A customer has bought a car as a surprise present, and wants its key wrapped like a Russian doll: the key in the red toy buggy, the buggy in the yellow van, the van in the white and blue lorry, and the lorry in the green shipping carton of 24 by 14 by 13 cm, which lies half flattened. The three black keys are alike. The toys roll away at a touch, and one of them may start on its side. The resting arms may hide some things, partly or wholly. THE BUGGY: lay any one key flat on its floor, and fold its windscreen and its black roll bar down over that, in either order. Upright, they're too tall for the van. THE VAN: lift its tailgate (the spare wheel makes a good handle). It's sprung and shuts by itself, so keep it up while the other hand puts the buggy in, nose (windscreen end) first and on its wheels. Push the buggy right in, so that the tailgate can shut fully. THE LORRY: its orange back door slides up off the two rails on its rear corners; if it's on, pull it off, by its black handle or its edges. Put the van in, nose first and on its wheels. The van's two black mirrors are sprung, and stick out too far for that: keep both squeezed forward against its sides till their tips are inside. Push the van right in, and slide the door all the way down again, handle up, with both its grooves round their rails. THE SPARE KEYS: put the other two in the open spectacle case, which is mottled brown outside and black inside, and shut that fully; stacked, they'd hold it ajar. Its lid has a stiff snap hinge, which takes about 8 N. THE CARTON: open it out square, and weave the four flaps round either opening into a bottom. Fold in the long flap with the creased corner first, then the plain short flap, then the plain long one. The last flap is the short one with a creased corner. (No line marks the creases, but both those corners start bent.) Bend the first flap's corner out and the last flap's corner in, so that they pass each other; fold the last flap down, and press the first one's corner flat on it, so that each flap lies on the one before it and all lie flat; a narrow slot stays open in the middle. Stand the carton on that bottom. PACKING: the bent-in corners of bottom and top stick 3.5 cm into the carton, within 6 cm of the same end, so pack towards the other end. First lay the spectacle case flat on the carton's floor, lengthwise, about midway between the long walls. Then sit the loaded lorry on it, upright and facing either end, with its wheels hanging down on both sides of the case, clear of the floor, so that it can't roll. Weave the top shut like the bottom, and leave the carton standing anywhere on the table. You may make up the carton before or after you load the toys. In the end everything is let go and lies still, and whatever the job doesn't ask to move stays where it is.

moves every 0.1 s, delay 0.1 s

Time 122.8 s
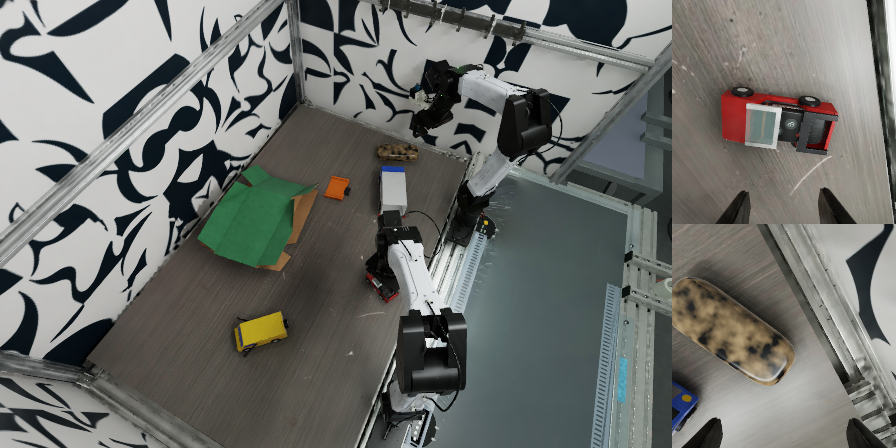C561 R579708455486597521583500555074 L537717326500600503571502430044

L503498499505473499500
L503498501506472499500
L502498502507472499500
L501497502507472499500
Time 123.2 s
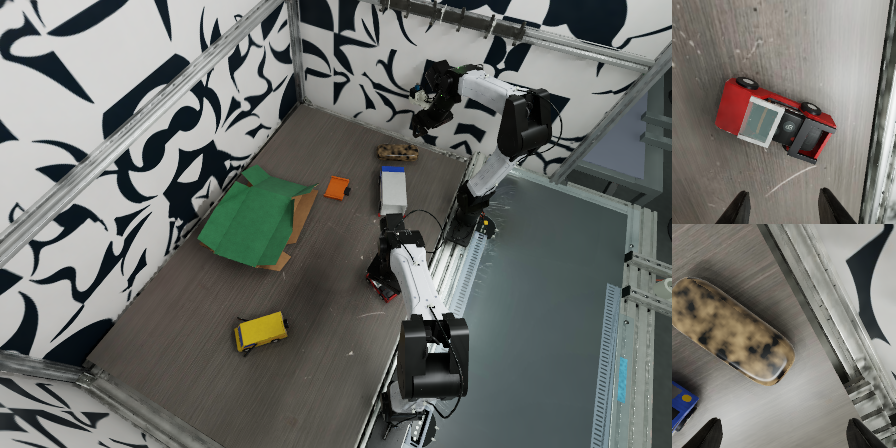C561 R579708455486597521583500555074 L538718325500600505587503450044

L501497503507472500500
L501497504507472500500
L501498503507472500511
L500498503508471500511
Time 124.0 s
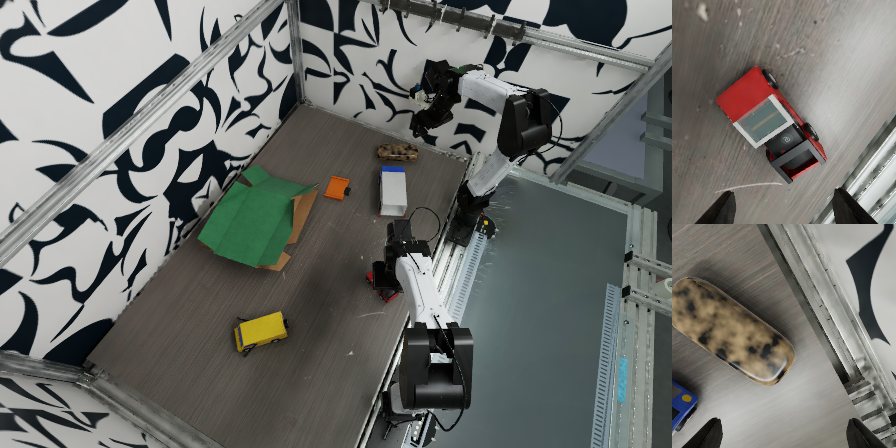C561 R579708455486597521583500555074 L541720325498599511600502501063

L498497503507471501507
L498497504507471501500
L498498503508471501500
L497498503508471501500
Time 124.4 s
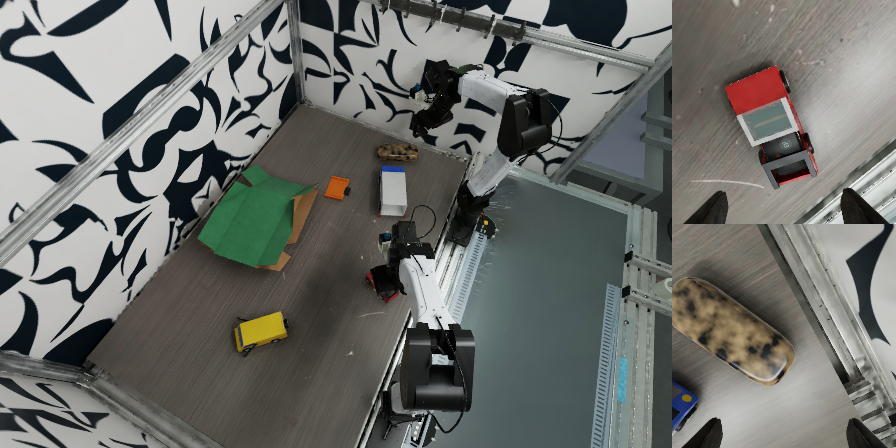C561 R579708455486597521583500555074 L541720325495599513597501524071

L496497502507474502500
L496496503507477502500
L496496503506481502500
L496496502505484502500
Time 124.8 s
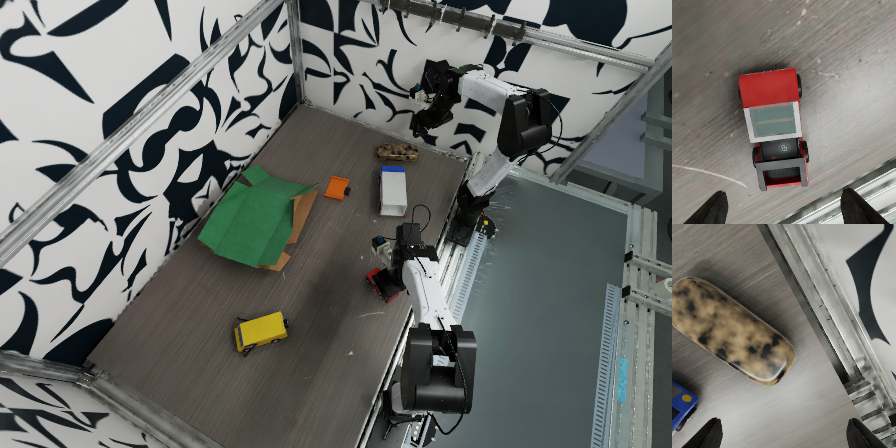C561 R579708455486597521583500555074 L542721326492599515587500549071

L496496501505489502500
L495496501504493502500
L495496501503496503500
L495495501503498503500
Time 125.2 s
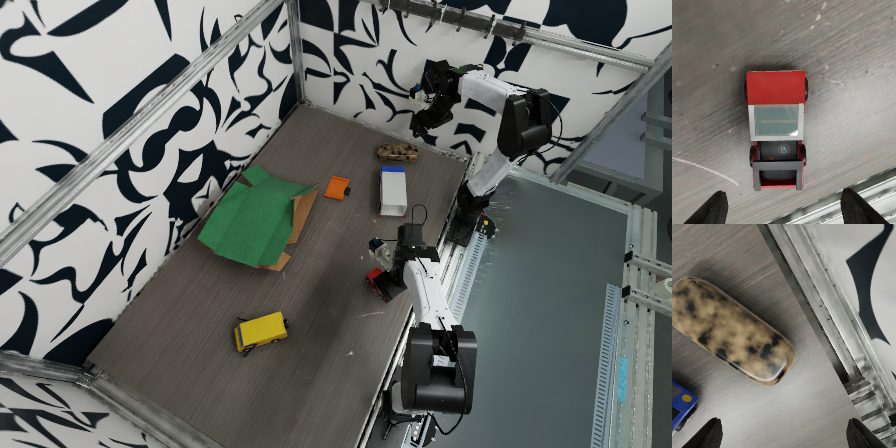C561 R579708455486597521583500555074 L542722326491598516582498558071

L495495501503499503500
L496495501503499503500
L496495501503500503500
L496495501503500503500
L495495501503500503500
L495495501503500503500
L495495501503500502500
L496495501503500502500
L496495501503500502500
L496495501503500502500
L496495501503500502500
L496495501503500502500
L496495501503500503500
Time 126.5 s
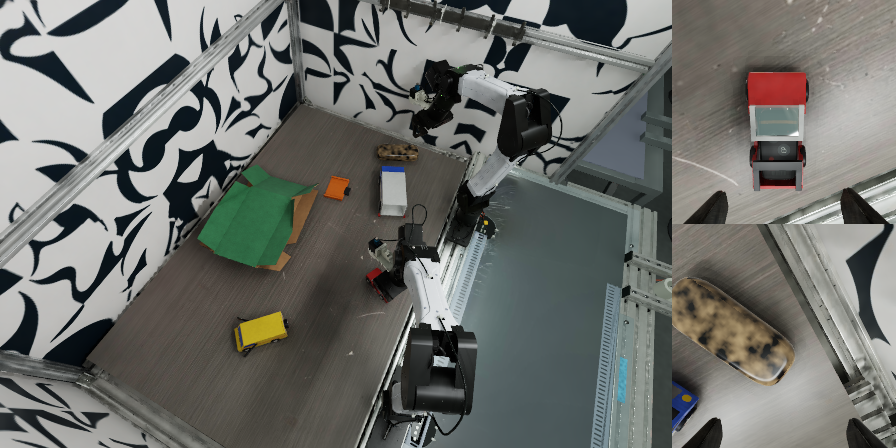C561 R579708455486597521583500555074 L542721326490598516581498559071

L496497500
L497499500
hold
hold
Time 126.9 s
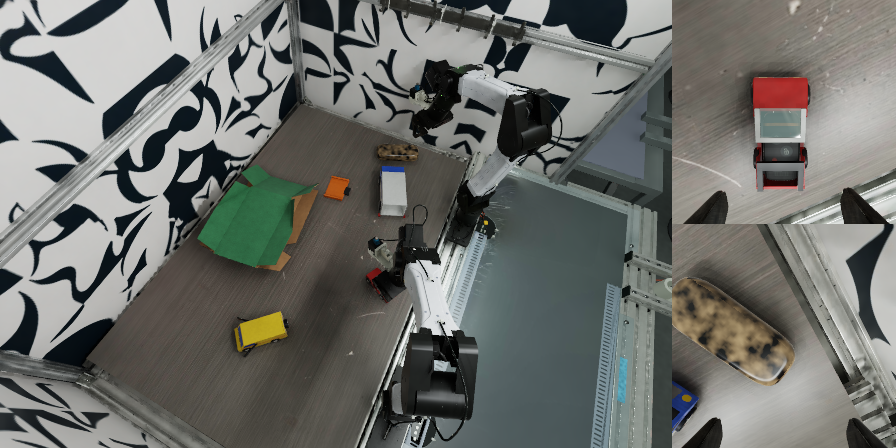C561 R579708455486597521583500555074 L541720326489598518581498559071

hold
hold
hold
L494511506
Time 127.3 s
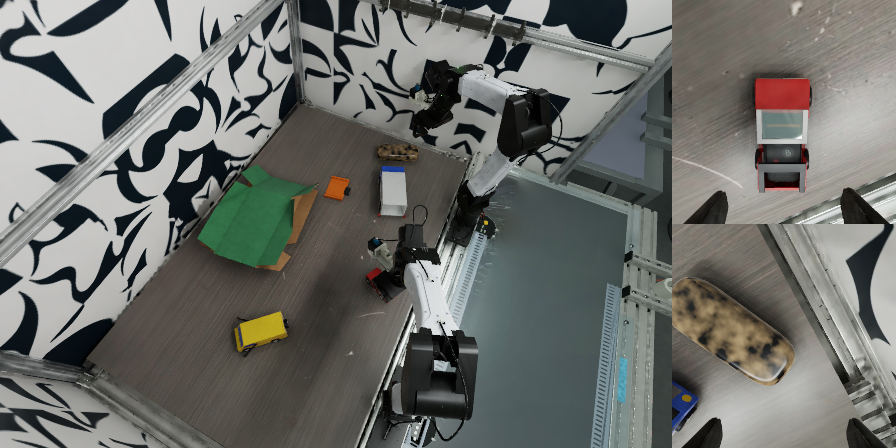C561 R579708455486597521583500555074 L541720326488598518581499559071

L489521511500499500500
L488524512
L488528511
L492525510
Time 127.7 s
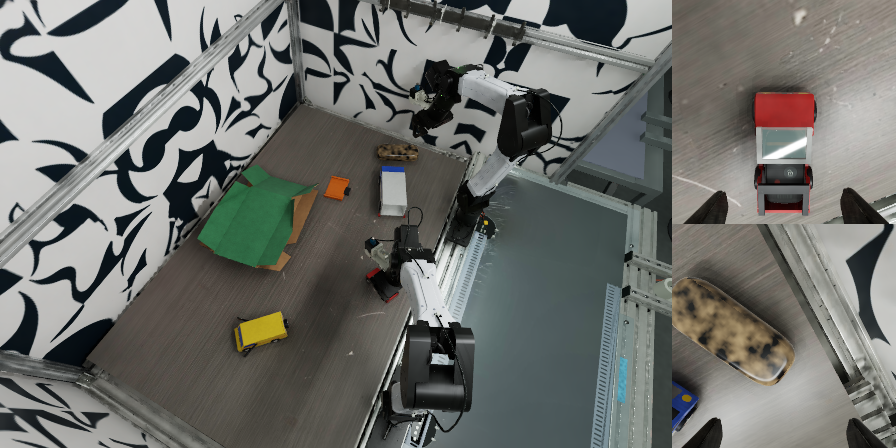C561 R579708455486597521583500555074 L539724328487597519580499559071

L494522509
L495519508
L496517506
L497516504
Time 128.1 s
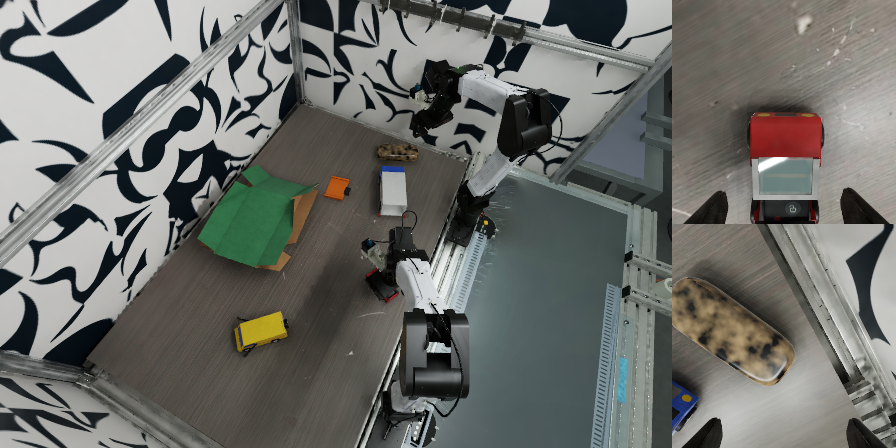C561 R579708455486597521583500555074 L537730330487597519581499559071

L497516502
L497515501
L497515501
L498516501
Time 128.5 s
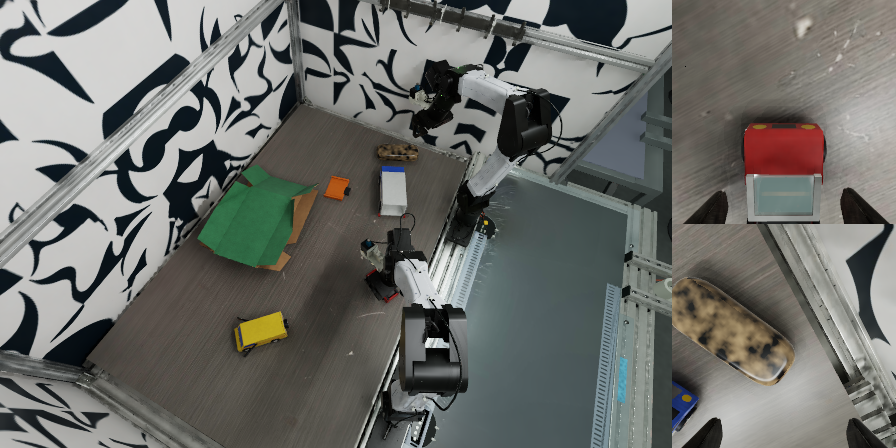C561 R579708455486597521583500555074 L537732331487597520581499559071

L498514500
L498512499497500498500
L498509499
L498508499
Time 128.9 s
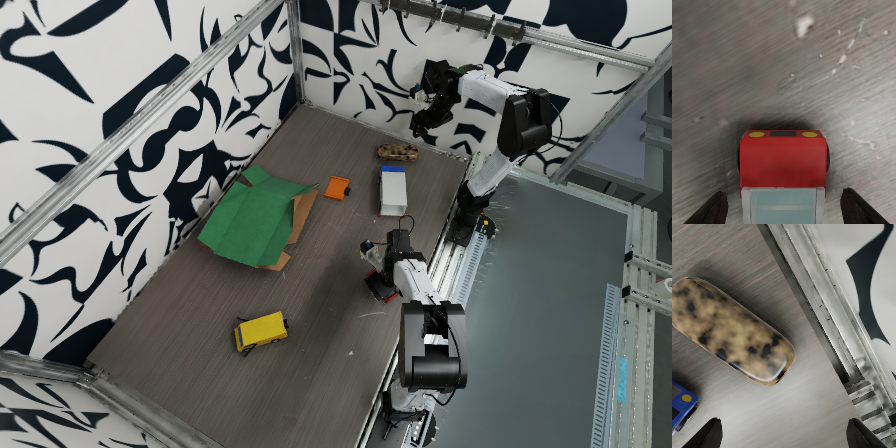C561 R579708455486597521583500555074 L537734332487597520581499559071

L499507499
L500507499
L500506500
L501504500
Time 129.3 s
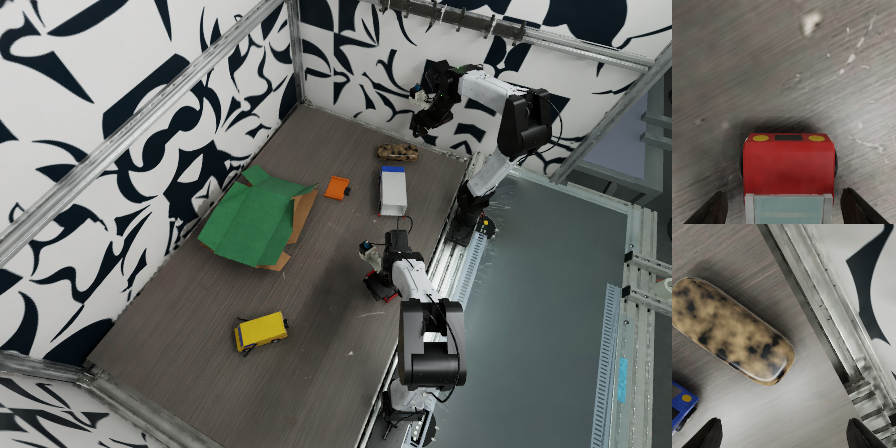C561 R579708455486597521583500555074 L536735331487597519581499559071

L500504501
L500503501
L500503501
L500503501
L500503501
L500503501
L500502501
hold
L501499502
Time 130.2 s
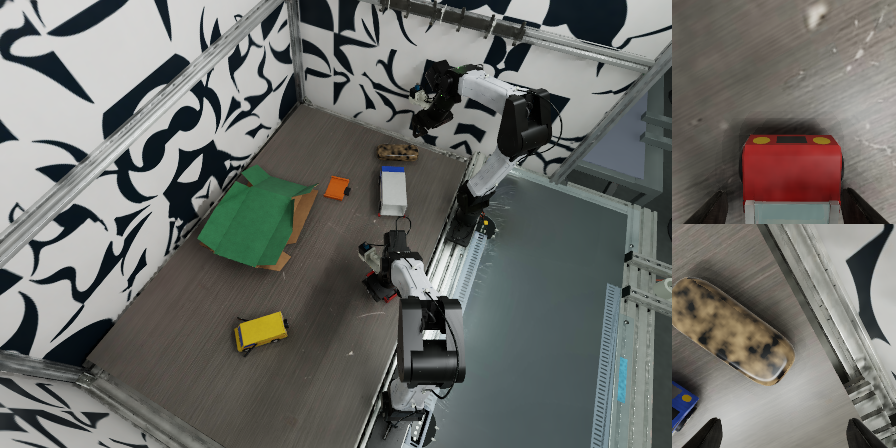C561 R579708455486597521583500555074 L536736331488598517581499559071

L501499502
L500499502
L500499502
L500499502
L500499502
L500499502
L500499502
L500499502
L500499502
L500499502501500500460
L500499502501500500460
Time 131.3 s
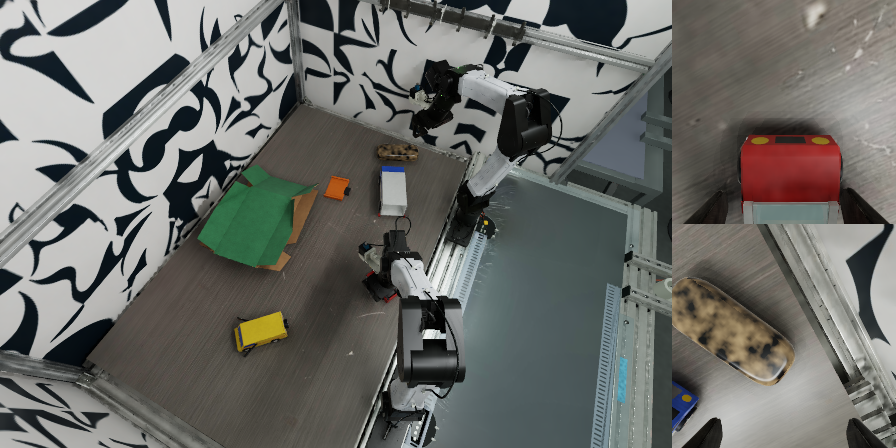C561 R579708455486597521583500555074 L537736331488598517581499559071

L500499501501500500476
L500499501501500500487
L500499501500500500487
L500499500500500500487
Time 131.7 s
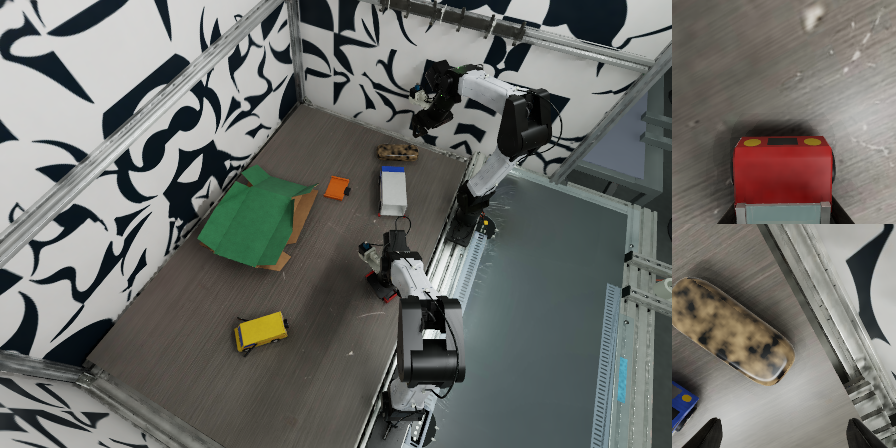C561 R579708455486597521583500555074 L537736331489598518581499559042

L498487501501499500490
L496474502501498500490
L482475508501492501490
L469479513501487501490
L463487512501485501490
